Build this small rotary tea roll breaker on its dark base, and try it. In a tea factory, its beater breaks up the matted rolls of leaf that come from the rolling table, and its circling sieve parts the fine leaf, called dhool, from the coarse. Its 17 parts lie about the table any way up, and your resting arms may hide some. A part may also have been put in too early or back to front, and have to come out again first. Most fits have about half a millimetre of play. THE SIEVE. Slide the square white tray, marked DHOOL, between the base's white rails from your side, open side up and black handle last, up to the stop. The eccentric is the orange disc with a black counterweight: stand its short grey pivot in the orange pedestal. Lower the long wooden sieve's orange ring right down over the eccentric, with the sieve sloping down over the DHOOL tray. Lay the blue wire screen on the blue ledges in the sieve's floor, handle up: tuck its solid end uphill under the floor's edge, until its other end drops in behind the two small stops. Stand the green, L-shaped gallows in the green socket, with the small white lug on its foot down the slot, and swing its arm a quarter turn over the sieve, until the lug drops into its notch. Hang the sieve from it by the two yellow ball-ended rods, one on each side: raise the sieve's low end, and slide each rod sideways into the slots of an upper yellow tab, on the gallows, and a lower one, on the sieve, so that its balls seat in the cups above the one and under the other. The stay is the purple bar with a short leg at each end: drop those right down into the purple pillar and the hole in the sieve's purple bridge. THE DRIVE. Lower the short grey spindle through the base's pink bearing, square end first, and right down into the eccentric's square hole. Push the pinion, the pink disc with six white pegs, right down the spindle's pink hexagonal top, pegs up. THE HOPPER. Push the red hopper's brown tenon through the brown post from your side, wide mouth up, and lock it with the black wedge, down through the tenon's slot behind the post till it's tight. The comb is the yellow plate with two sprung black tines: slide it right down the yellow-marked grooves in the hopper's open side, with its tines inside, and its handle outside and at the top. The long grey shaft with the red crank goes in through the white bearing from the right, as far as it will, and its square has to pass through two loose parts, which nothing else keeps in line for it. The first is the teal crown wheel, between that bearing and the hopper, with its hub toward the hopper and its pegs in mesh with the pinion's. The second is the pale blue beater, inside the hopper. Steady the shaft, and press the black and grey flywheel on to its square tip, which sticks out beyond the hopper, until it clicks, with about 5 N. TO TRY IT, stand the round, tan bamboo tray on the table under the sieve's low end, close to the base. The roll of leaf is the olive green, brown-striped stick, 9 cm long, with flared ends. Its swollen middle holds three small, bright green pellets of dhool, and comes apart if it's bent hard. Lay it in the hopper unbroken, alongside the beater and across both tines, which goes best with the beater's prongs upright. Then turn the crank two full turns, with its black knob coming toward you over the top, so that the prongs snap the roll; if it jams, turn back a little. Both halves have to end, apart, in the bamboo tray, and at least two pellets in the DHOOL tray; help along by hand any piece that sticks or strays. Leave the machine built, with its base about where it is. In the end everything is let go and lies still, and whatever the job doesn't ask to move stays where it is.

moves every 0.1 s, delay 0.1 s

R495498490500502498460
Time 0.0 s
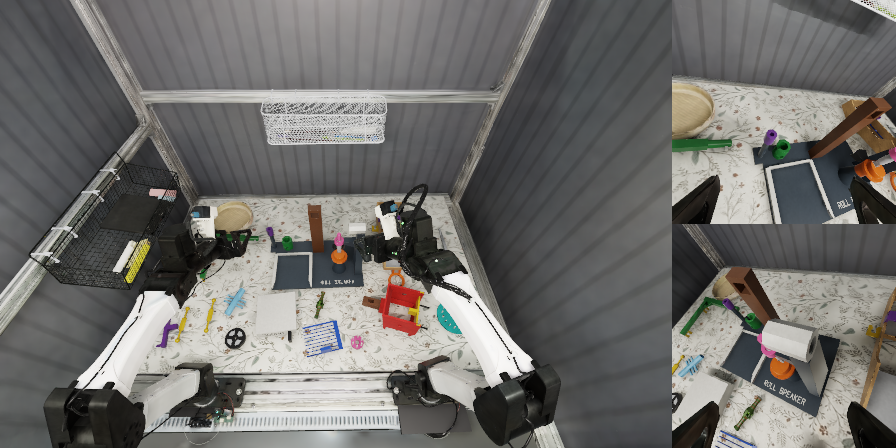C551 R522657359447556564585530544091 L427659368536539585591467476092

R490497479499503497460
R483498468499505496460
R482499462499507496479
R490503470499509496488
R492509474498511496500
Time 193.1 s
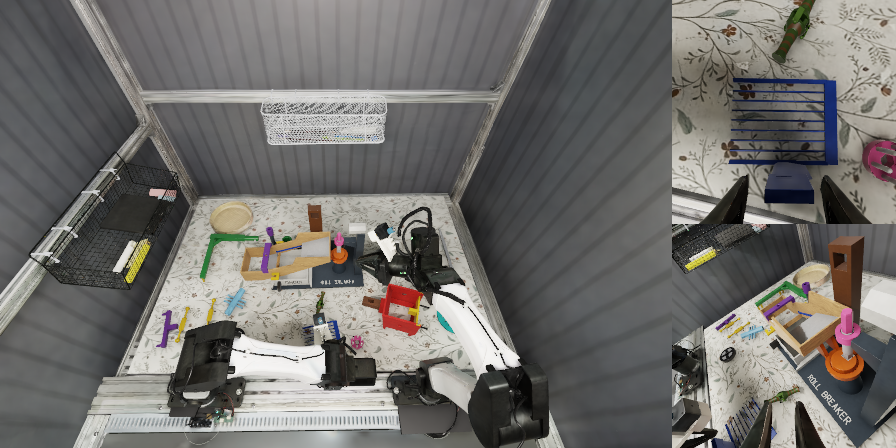C551 R514665346413535534546535582016 L491711300489586549597500522050

L502501499
hold
L500501498
L500502498
L500501498
L500501498
L499501498500500500460
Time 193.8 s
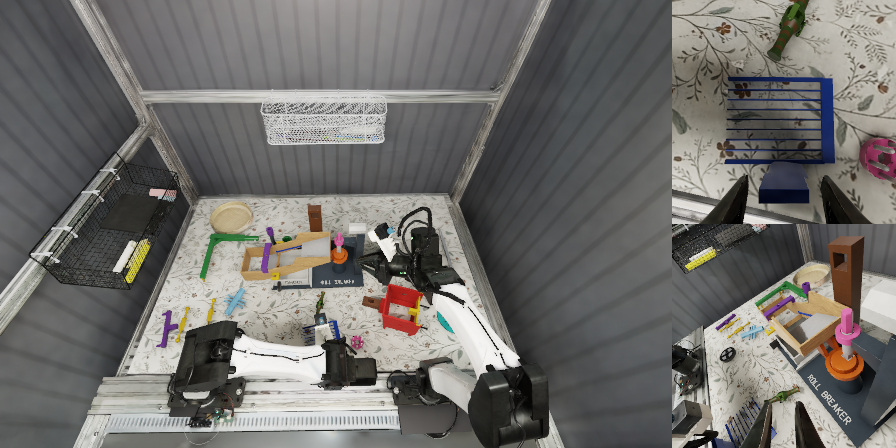C551 R514665346413535534546535582016 L492711300490587549598499522050

L499501498500500500460
L499501498500500501467
L499501499500500501471
L499501499500500500471
L499501500500500501471
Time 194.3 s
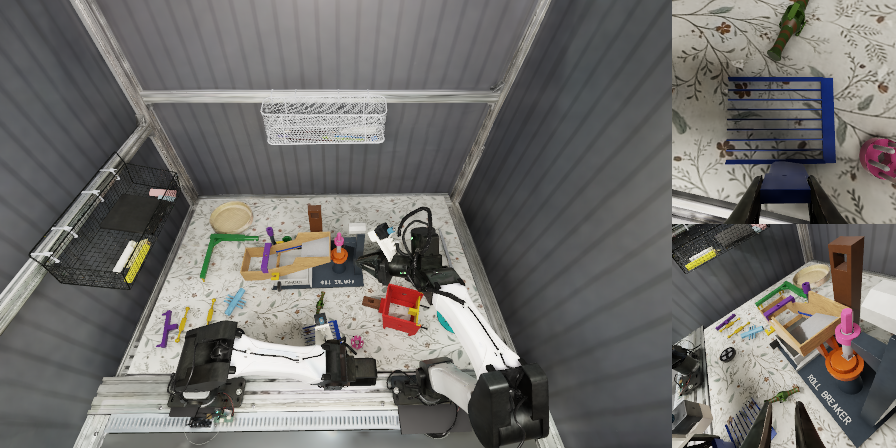C551 R514665346413535534546535582016 L492711300490587549598499522030

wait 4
L499488500
L499477500
L497462502500500500490
L497450506500501498490
L495448508500502497490
L491443513500503495490
L488440517501503494490
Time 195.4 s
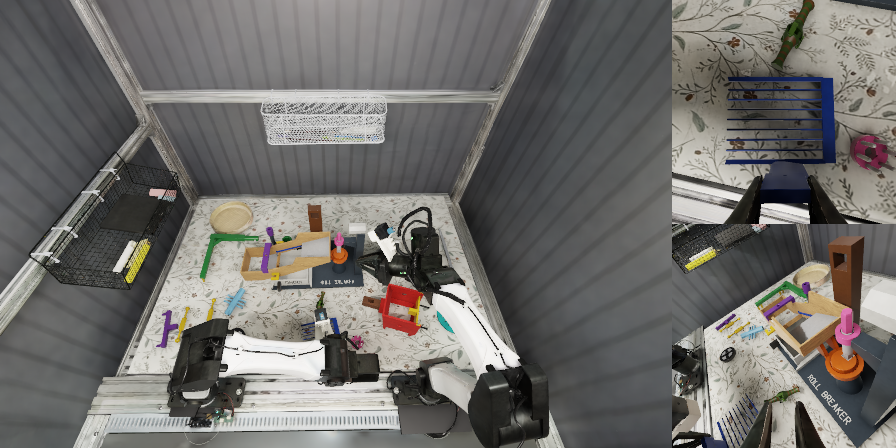C551 R514665346413535534546535582016 L491703300488587547598501521030

L486439520501504494490
L489450515501504495490
R496502494501500501500 L489452517501504495490
R492505487502500502500 L487453519501505495490
R489507482503501503500 L485448523501505494490
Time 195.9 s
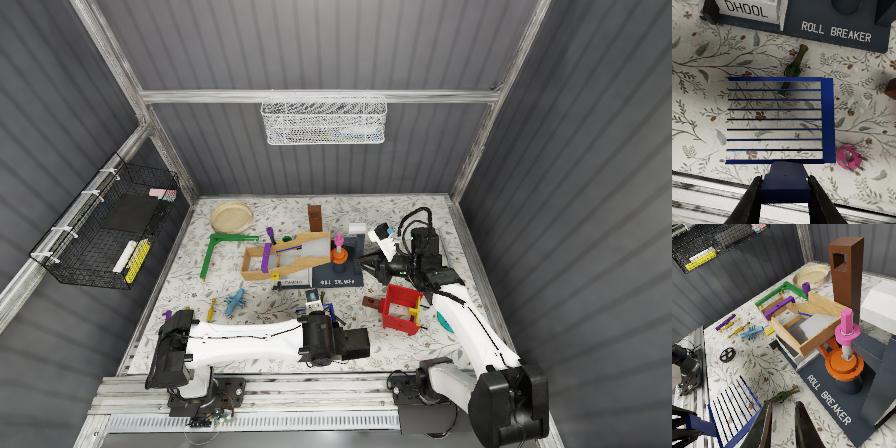C551 R514666344412535534545535582016 L487688307492588546598499519030

R490504485503501502500 L488452519502504494490
R487503488504502503500 L487451519502505493490
R483506489504503504500 L486453521501506494490
R478511484504502504500 L483451525501506494490
R484506490503503504500 L486455522502505493490
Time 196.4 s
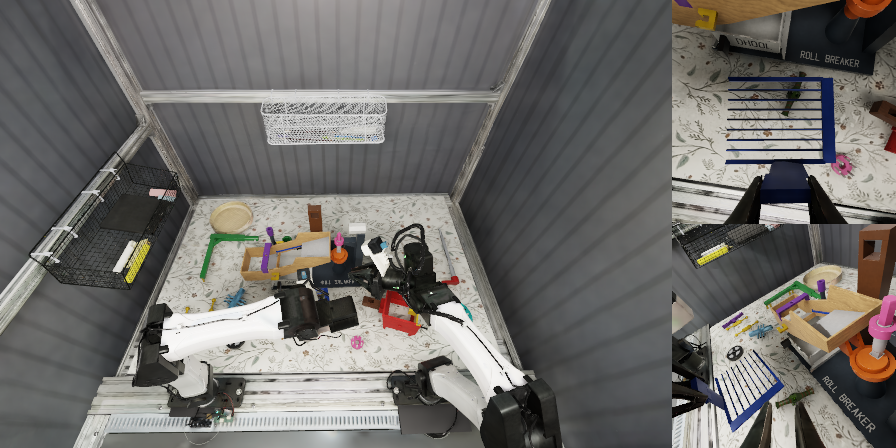C551 R507670335411531532542534584016 L482676317496589545598496517030

R484502497505505504500 L485456521503505493490
R482502500505505505500 L483458522502506493490
R478507497505504505500 L482455527502506492490
R484505500504505504500 L485459523503505492490
R484504505504505504500 L485460523504506492490
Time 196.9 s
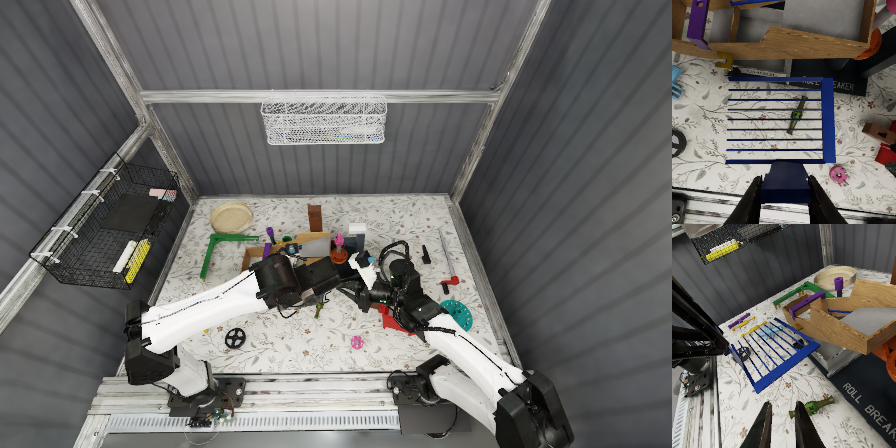C551 R500673331409528532540532586016 L476668326498590543598494516030

R483503506504505505500 L484461524504508492490
R479507505504504505500 L481460530503508491490
R484506504504504504500 L484462525505506491490
R485502507505505505500 L486465524505507490490
R485499510505505506500 L486469525505509490490
